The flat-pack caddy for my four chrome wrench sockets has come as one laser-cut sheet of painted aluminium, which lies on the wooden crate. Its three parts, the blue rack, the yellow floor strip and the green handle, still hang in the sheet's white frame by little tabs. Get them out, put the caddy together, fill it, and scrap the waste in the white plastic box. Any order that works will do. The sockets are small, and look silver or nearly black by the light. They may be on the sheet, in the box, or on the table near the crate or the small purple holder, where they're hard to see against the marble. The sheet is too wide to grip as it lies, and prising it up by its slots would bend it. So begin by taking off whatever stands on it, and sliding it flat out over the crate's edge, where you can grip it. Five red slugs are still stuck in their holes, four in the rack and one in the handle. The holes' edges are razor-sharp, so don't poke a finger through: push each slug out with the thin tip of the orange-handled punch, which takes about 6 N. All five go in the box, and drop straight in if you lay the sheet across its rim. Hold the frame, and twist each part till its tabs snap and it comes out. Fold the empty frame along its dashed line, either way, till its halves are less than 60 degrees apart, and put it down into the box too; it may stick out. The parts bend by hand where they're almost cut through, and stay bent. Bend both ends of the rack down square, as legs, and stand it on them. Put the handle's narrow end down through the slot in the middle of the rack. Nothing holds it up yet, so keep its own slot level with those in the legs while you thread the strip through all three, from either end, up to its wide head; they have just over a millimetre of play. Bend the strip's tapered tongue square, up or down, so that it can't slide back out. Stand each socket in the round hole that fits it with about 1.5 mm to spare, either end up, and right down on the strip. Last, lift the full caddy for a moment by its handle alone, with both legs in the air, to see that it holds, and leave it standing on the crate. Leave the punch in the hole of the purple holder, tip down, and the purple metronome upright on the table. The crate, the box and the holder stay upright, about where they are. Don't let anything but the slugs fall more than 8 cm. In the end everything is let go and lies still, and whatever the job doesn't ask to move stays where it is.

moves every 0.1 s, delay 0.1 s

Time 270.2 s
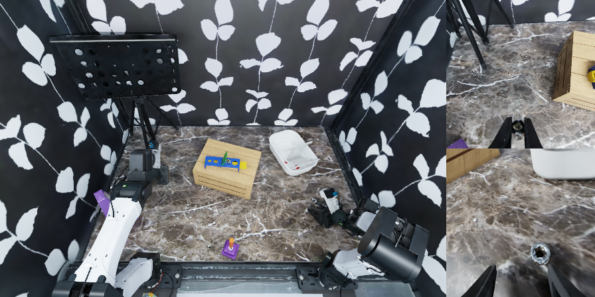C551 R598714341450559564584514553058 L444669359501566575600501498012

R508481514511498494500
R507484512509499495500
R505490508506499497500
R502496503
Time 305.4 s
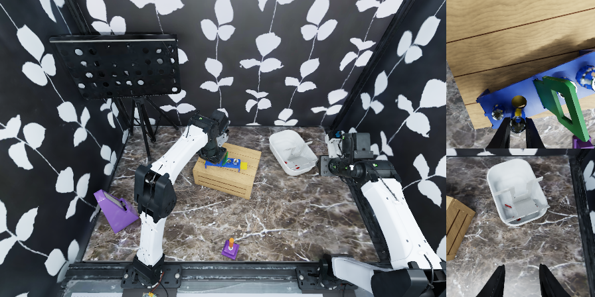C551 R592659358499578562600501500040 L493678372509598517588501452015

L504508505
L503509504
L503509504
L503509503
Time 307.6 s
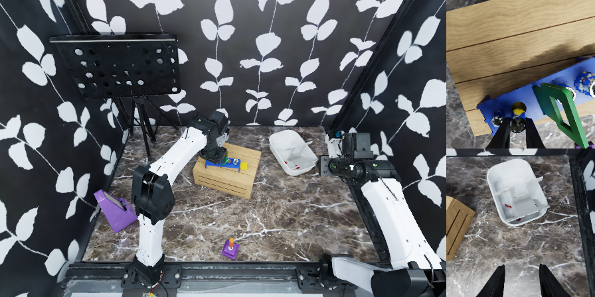C551 R592659358499578562600501500040 L494678373511597522587501451015

L502508505
L503508503497500501500
L502504502499500500500
L502503503501500499500
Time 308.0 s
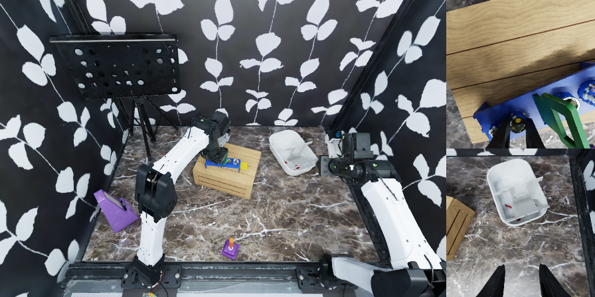C551 R592659358499578562600501500040 L495680375511597521587501451015

L501504502505500497500
L501504501509500495500
L500504501511500493500
L500503501511500493500
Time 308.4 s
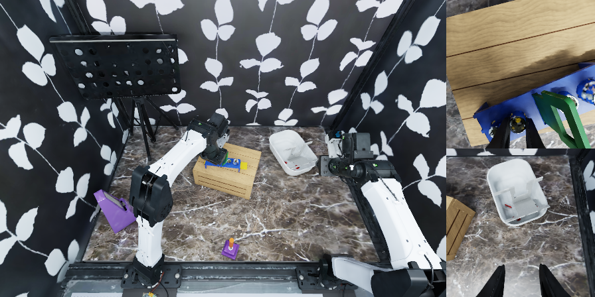C551 R592659358499578562600501500040 L495680375514595527587501451015

L501503502507500496500
L500503501503500498500
L500504500
L500504500
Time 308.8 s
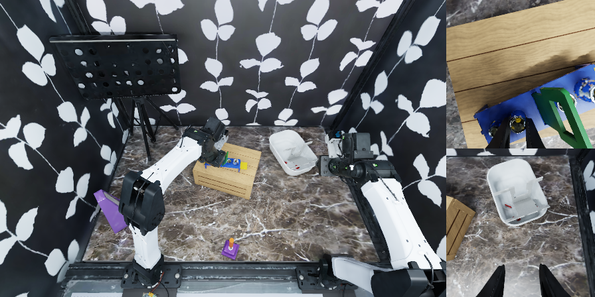C551 R592659358499578562600501500040 L495680375518592535587501451015

L500504500
L500504500
L499504500
L500504500
L499503500499500500514
L499502500500500500508
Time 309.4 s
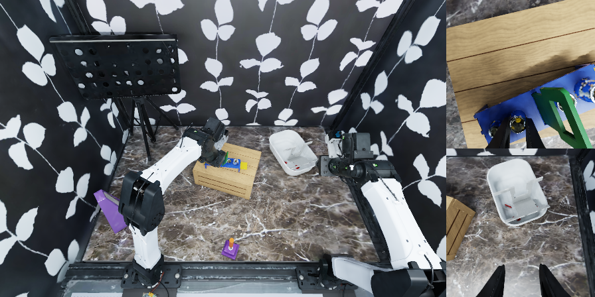C551 R592659358499578562600501500040 L495680375519592535587501451017

L498502500
L498502499
L498502498
L498502498
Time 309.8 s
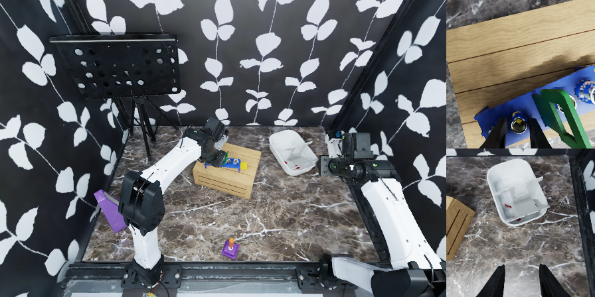C551 R592659358499578562600501500040 L495680375519591536587501451024

L497491496
L495480493
L495461487501497500500
L496443484504495498500
L504444483513487495517
L509451480520481493517
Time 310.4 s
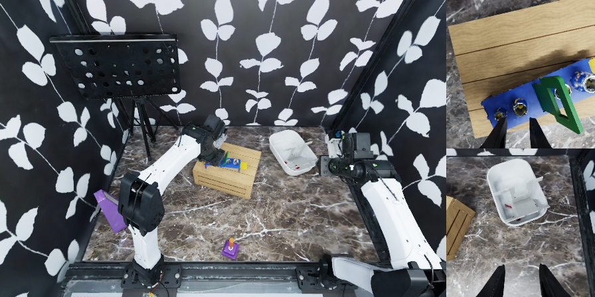C551 R592659358499578562600501500040 L494675373516592535588502453027

L512462478523476491530
L513468486526472489522
L511479502526471489512
L510486513525473488500
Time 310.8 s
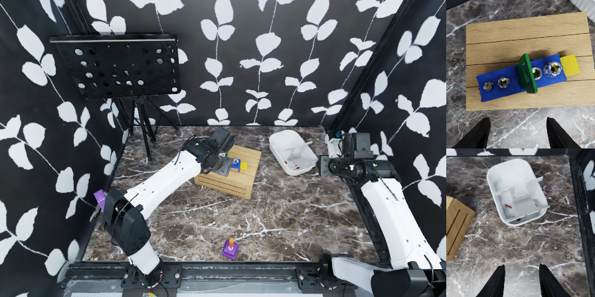C551 R592659358499578562600501500040 L498669363513586549594506465060

L506494525520479490500
L503499531515485491500
L503499535512490492500
L503505534509494493500
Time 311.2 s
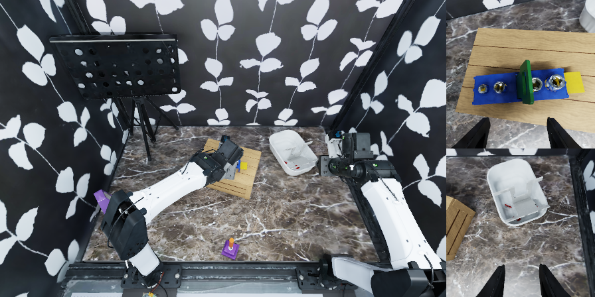C551 R592659358499578562600501500040 L501674365506577564598506484061

L503500526507496495500
L504493517506497495500
L505486511506498496500
L504485509505499496500
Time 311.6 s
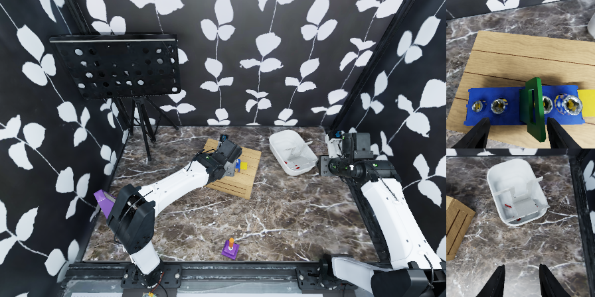C551 R592659358499578562600501500040 L501678370505575566599505488061

L503486508505499497500
L503487507504499497500
L502487507504499497500
L502488506503499498500
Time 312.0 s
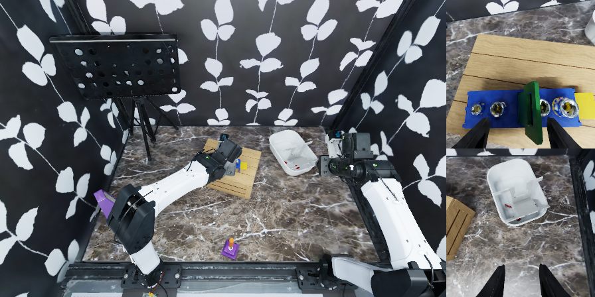C551 R592659358499578562600501500040 L501678371506574567599503488061

L501490505503499498500
L500493503
L499498501
hold
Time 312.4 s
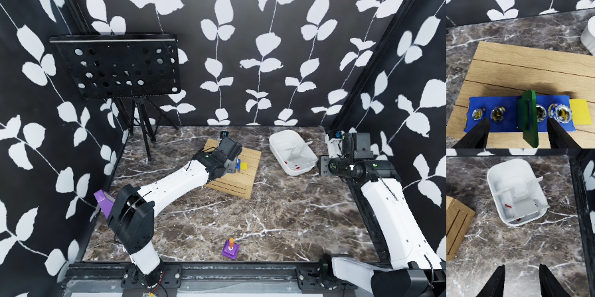C551 R592659358499578562600501500040 L502675373507572569599502488061

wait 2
L499500501500500500494
L499500503500500500494
L500500503500500500471
L501500502500500500474
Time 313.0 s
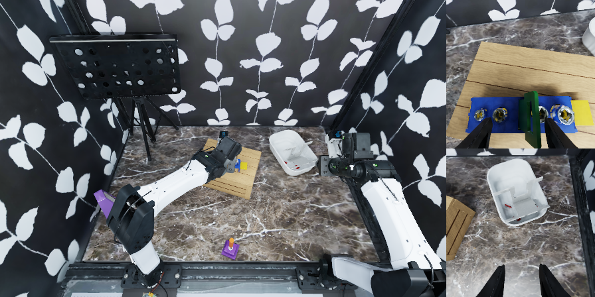C551 R592659358499578562600501500040 L502675373506572569599502489056

L502500501500500500487
L502500501
L502501501
L502501501
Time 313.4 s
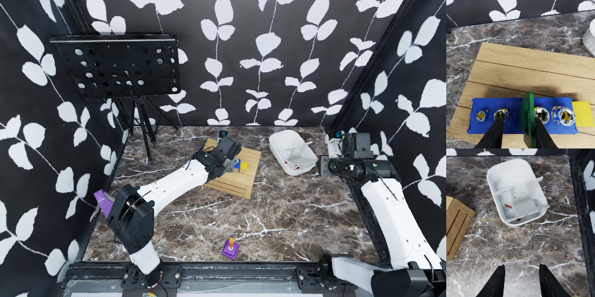C551 R592659358499578562600501500040 L501675374506572569599502489031

L502502500499500500469
L501503500499500500469
L501503499499501500489
L500503499
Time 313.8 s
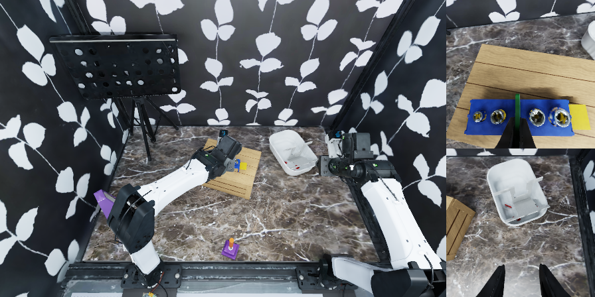C551 R592659358499578562600501500040 L502674374506571570599501490003

L500503499
L500503499
L499498499499501497498
L497493499498501493498
L497483499498501491498
L497474499498500490498
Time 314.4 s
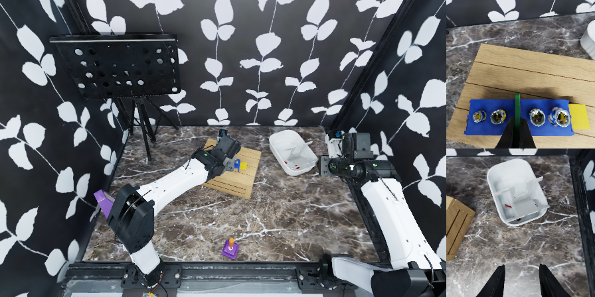C551 R592659358499578562600501500040 L502674374508572569599499489003

L497464498500500490498
L497457498501500490498
L499460498503500491498
L500464499504499491498
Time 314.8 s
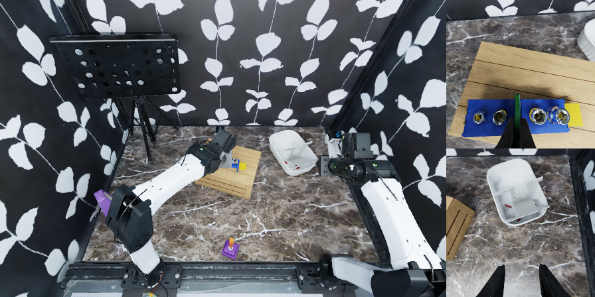C551 R592659358499578562600501500040 L500671374511575565599495489003

L501470499505499492498
L501472499506499493498
L501471500507499493498
L501470501507499493498
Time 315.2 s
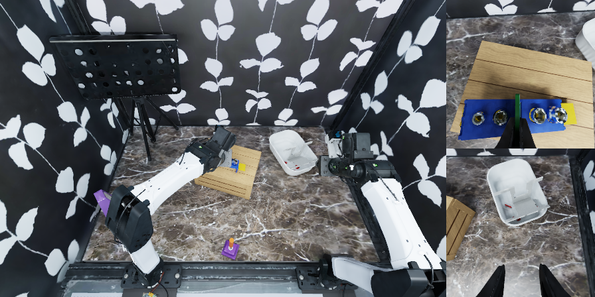C551 R592659358499578562600501500040 L500670374512576563599493489003

L502473501506499493498
L502479502505499495498
L502489503503500497498
L502498502
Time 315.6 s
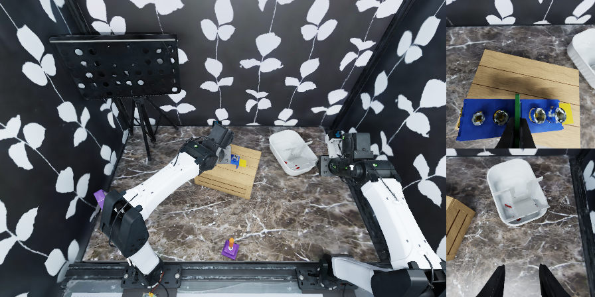C551 R592659358499578562600501500040 L500663373515573567599489490003

L502501502
L502501502
L502501502
L501501502
L501502502
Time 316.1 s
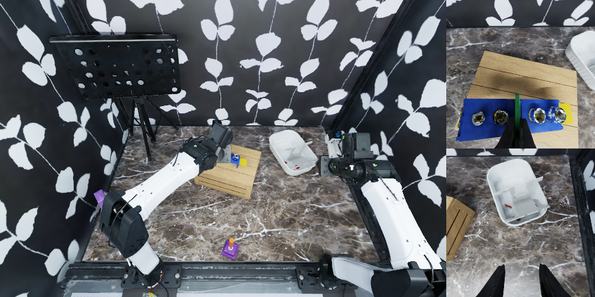C551 R592659358499578562600501500040 L500662374516572568599488489003

L501502501
L500503501
L500503501
L500503500
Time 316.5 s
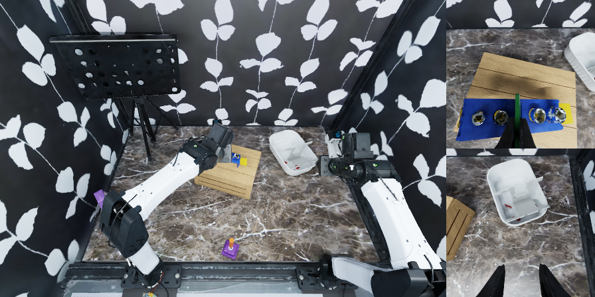C551 R592659358499578562600501500040 L501662374517571568599487489004

L500503500
L500503500
L500503500
L500503500
L500503500
L500503500
L500503500
L500503500
L500514500
L500524500
L500530500500500503498
L501529499500500505497
L503519501502500507498
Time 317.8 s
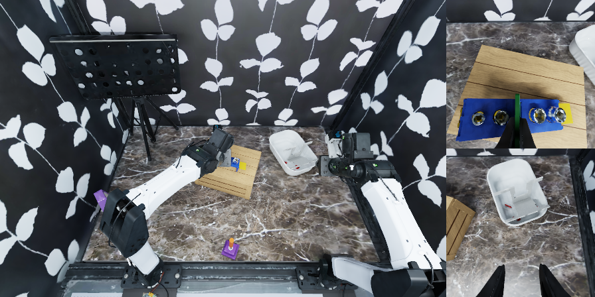C551 R592659358499578562600501500040 L500668374516573567599488489004

L504513502504500508498
L502513500503499510498
L501514498502500511497
L499511498501499509498
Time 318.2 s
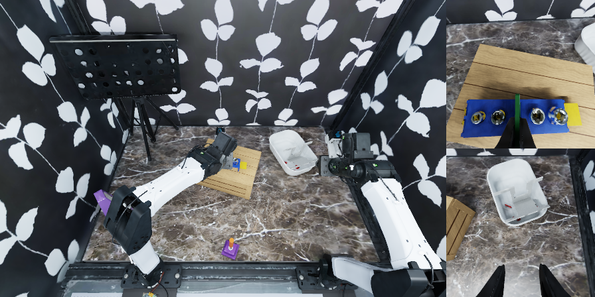C551 R592659358499578562600501500040 L502673375512572568599494489004

L497508498501499507498
L496506497500499506497
L496507497500499505497
L497507497500500505514
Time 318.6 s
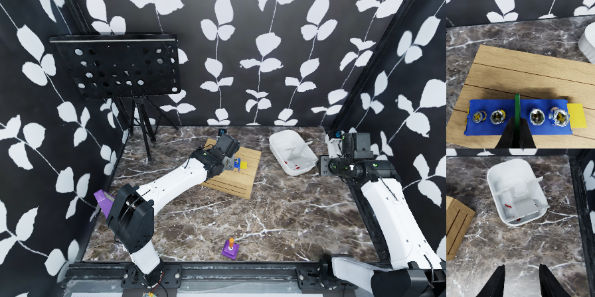C551 R592659358499578562600501500040 L502674375509572569599497489004

L496507497499500505511
L497507497499500504509
L496510494497500504500
L497510494496500503500
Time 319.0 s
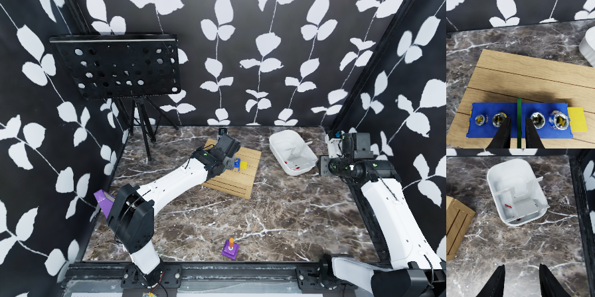C551 R592659358499578562600501500040 L502673376507569572600499490014

L497510494496501503500
L497509495496500502526
L498508496497500502526
L499506497498500501513
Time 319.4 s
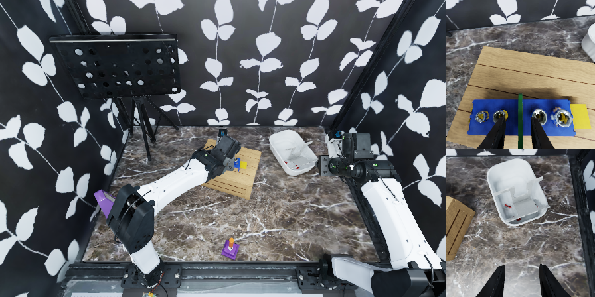C551 R592659358499578562600501500040 L501674375506571570599501490033

L500503498
hold
hold
L500488490500500499519
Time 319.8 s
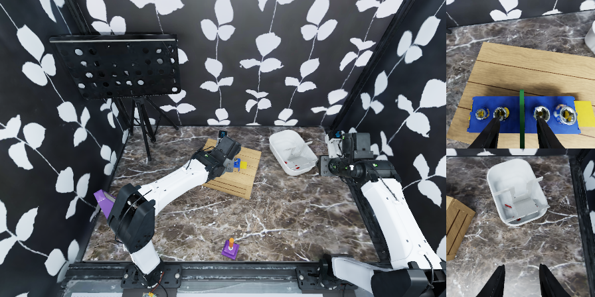C551 R592659358499578562600501500040 L501676374505572569599502490040

L499477479500500499519
L497461467500500499510
L493442462502499498500
L490426460504498496500
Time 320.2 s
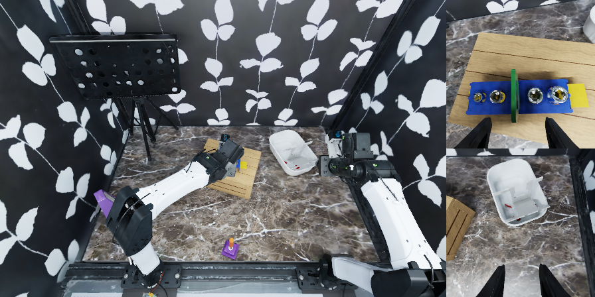C551 R592659358499578562600501500040 L502674367505575566599505487058

L487422458504497496500
L486446469503496498500
L486472482501496500500
L486492492499496502500
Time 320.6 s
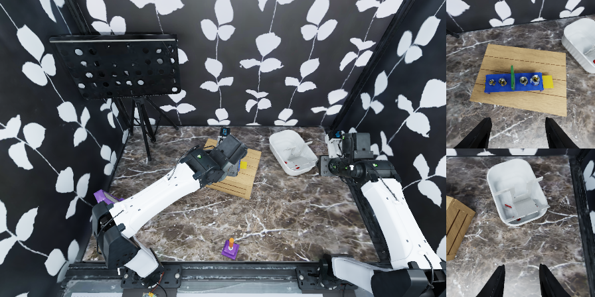C551 R592659358499578562600501500040 L503654356510571569599501486058

L489495498500497501500
L493492500501497500500
L495491501502497499500
L496490502502498498500
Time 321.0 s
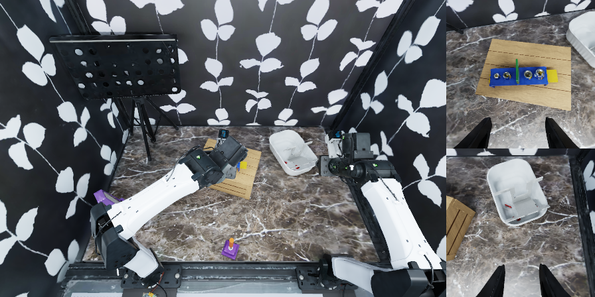C551 R592659358499578562600501500040 L501654354506573568599503487058

L498491502502499498500
L499493501
L499494501
L499496500
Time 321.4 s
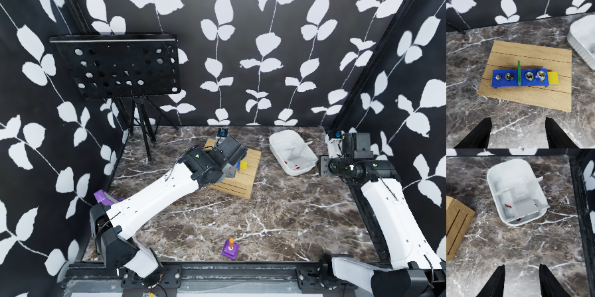C551 R592659358499578562600501500040 L500653355506573569599503489058

L499497500
L499498500
hold
hold
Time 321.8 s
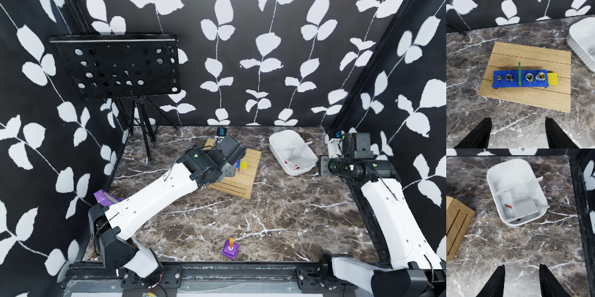C551 R592659358499578562600501500040 L500652355506572569599502489058

hold
hold
hold
hold
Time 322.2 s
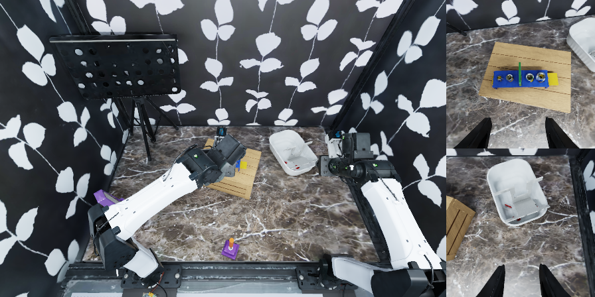C551 R592659358499578562600501500040 L500652355506572569599502489058

hold
hold
hold
hold
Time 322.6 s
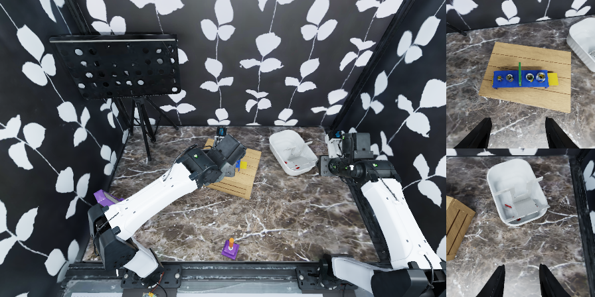C551 R592659358499578562600501500040 L500652355506572569599502489058

hold
hold
hold
hold
